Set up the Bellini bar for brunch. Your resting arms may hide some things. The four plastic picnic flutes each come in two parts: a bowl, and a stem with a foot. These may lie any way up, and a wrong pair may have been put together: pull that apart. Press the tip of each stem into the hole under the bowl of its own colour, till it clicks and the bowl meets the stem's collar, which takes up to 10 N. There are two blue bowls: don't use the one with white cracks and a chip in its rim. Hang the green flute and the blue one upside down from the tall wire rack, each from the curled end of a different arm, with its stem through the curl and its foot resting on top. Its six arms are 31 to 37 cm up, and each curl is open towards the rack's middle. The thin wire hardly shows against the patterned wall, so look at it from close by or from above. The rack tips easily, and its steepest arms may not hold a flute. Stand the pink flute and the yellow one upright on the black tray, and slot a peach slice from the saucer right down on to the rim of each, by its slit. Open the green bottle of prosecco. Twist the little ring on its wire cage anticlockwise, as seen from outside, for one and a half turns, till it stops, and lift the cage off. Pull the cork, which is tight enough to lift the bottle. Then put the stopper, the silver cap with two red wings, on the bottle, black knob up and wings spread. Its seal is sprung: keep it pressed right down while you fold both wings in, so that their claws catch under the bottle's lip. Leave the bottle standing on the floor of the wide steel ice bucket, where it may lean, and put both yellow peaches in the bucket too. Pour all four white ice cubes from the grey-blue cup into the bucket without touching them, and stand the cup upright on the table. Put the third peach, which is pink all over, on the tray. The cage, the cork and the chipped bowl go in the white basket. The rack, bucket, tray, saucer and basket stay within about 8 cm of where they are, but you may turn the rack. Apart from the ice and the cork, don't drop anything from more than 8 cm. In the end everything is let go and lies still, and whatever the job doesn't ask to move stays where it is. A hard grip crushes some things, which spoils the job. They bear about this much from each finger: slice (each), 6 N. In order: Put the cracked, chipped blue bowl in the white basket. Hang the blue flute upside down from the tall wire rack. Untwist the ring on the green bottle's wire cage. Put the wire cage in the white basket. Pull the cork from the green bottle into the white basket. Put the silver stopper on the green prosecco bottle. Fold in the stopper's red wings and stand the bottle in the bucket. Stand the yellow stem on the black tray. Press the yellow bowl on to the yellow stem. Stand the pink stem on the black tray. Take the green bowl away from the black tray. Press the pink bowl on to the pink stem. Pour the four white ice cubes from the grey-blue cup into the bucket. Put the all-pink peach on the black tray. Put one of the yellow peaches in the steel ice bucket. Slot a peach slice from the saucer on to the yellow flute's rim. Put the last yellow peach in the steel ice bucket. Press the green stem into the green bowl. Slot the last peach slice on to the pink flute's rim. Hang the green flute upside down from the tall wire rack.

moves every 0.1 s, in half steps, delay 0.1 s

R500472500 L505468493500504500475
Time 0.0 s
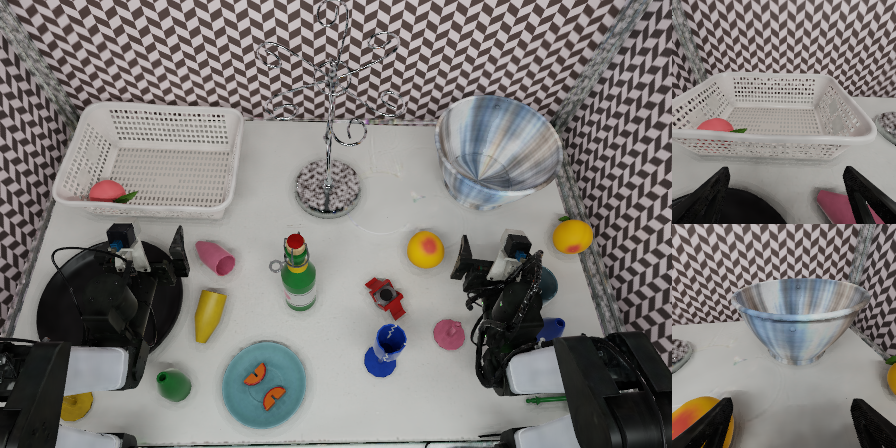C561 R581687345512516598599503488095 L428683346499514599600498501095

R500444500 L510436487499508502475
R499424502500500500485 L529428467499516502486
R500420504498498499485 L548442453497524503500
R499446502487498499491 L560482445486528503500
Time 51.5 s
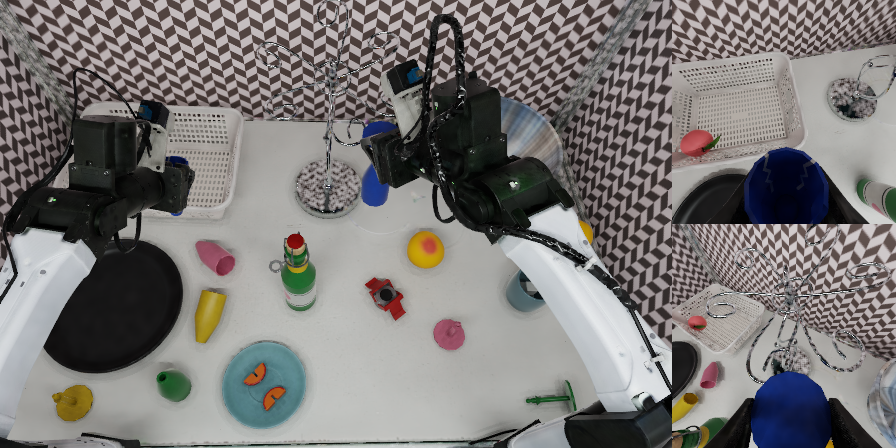C561 R524630358457552573587502550059 L444652359514569571598499482047

R489486517508496506490 L469530548488486504490
R489488515508496506490 L470536546486486503490
R489488515508496506490 L466538562486486503490
R489490515507496505490 L467534547488486502490
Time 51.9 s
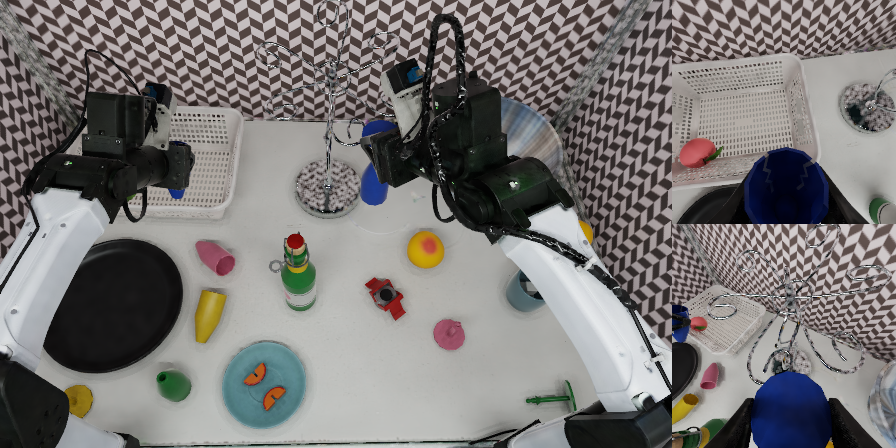C561 R524630359456552574587502550059 L442657369511573567599499486047

R490492513507496503490 L470548535486488503490
R490492513507496503490 L474556530484490502490
R490492513507496503490 L477564540484490502490
R492492514507496505490 L476556531487490501490
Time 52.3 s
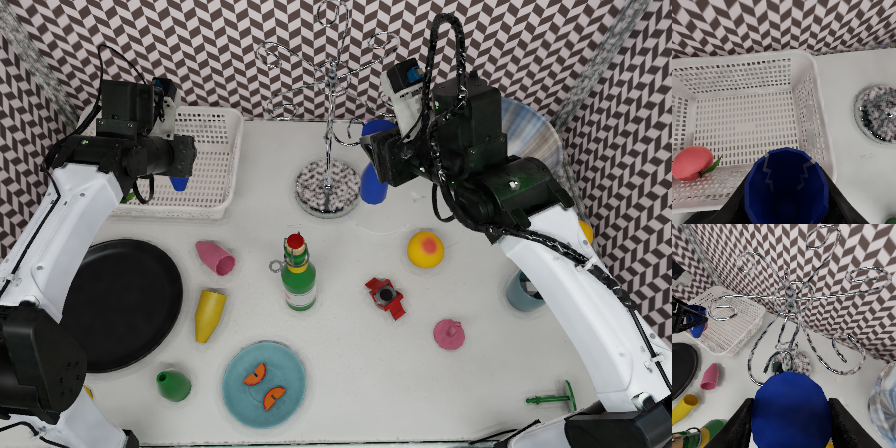C561 R524630359456551574587502550059 L440666376508577563599499488047

R490492513507496505490 L477564523487490501490
R490492513507496505490 L480562522488490502490
R490492513507496505490 L481568529488490502490
R490492513507496503490 L481550525492492503490
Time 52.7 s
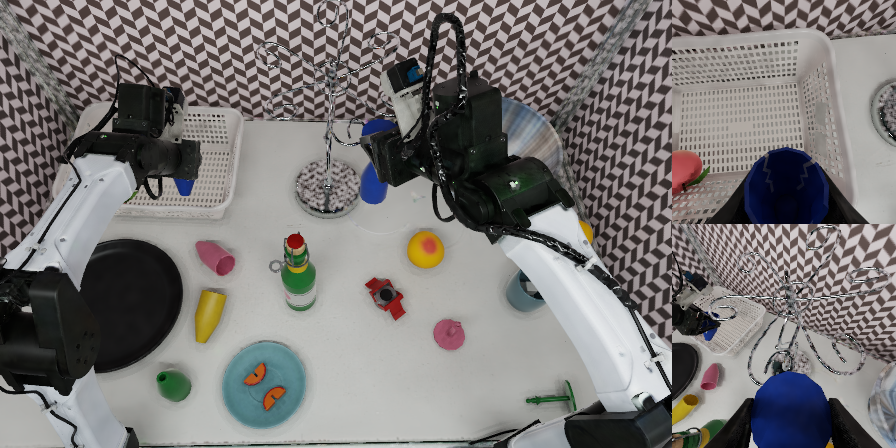C561 R523629359456551574586502550059 L439678380507582557599499490047

R490492513507496503490 L482548518495492502490
R492492514506496502490 L480542516499492502490
R492492514507498505490 L479550513501492503490
R490492513507498505490 L480570507497492501490
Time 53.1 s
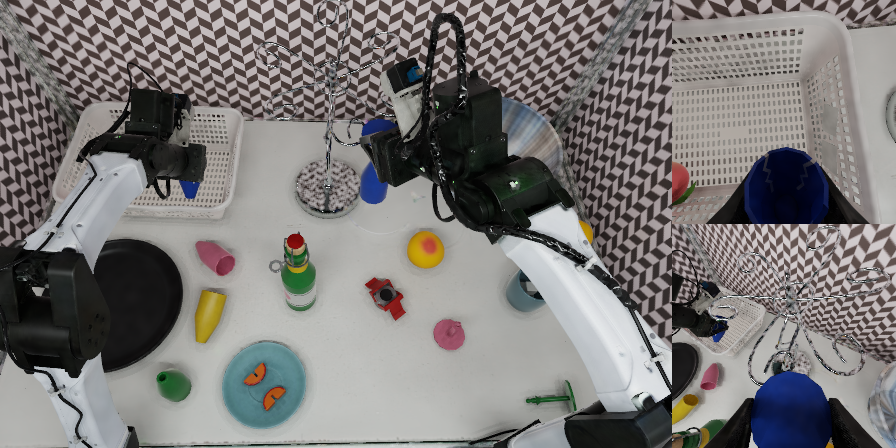C561 R523629359456551574586502550059 L439683384507582557599499490047

R490492513505498504490 L480588496495492502490
R492492514505498504490 L480588496495492502490
R492492514505498504490 L482560497497492501490
R492492514505498504490 L482532501499492502490
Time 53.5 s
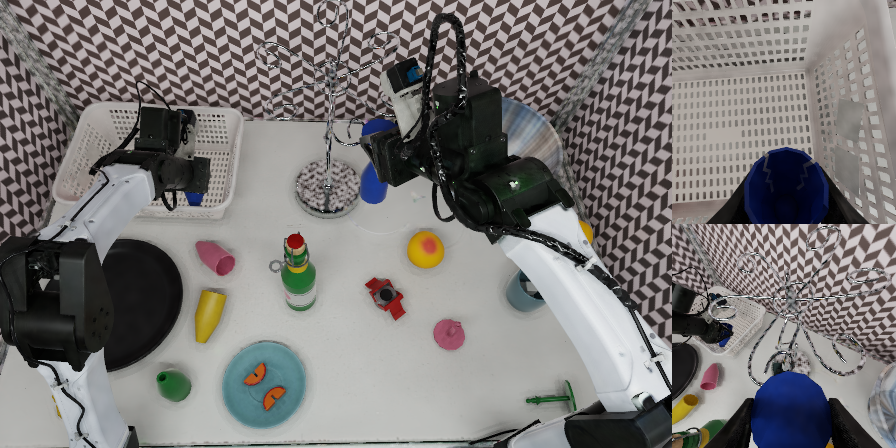C561 R523629359456551574586502550059 L439695383506583555600499490047

R492492514505498504490 L482512501499492502490
R492492514505498504490 L481510499497492501490
R493492512507498505490 L481512494496494500524
R494488508507498505490 L482514492496494500524
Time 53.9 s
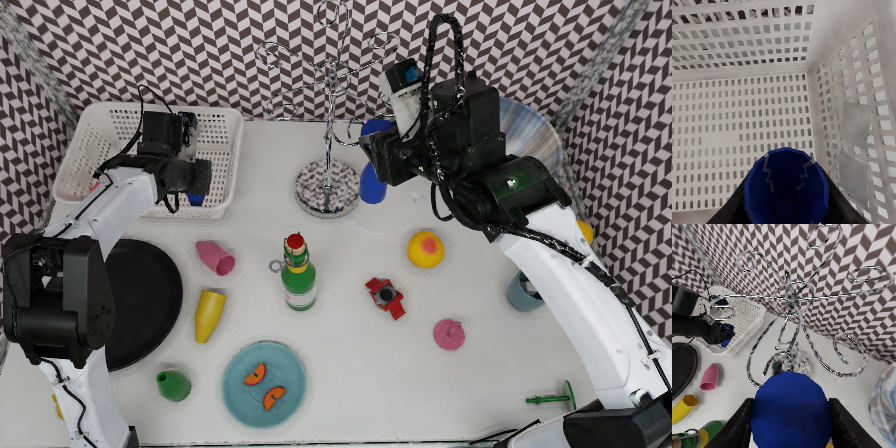C561 R523630360455551574586502551059 L439695384506582557600499490048

R496486505506498502490 L483514493495494502521
R497492503 L484514491495494502500
R497494501 L485516489493494501500
R497494501 L485516489493494501500
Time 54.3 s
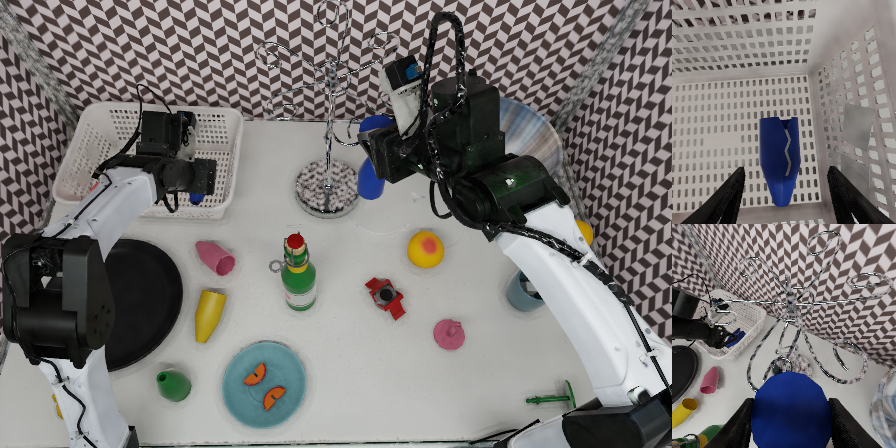C561 R523629360455550574586502551059 L439695385506582557600499491069

R497494501 L485486489493494501500
R497494501 L485456489493494501500
R497494501 L485432489493494501500
R497494501 L486412488497496501464
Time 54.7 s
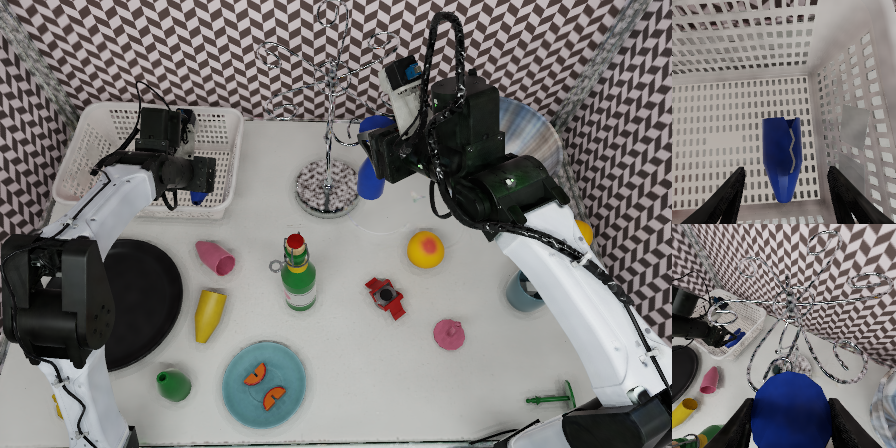C561 R523629360455550574586502551059 L439691386506582557600499491069

R497494501 L487408479497498501464
R497494501 L486416472497500503481
R500494500 L495420455509510504500
R500494500 L506426438522522505500
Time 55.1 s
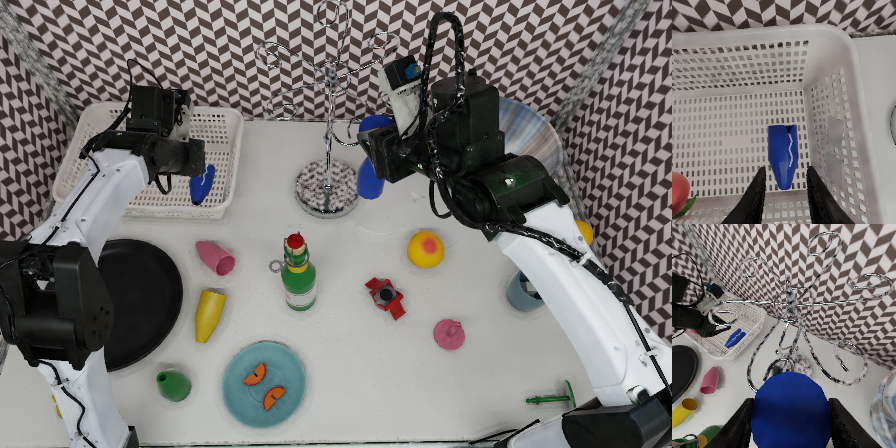C561 R522629360455549574586502551059 L439681386506581559599500490034

R500494500 L516442420530530506500
R500494500 L527448425536536506500
R500494500 L533454436543538505500
R500494500 L535458441545540506500
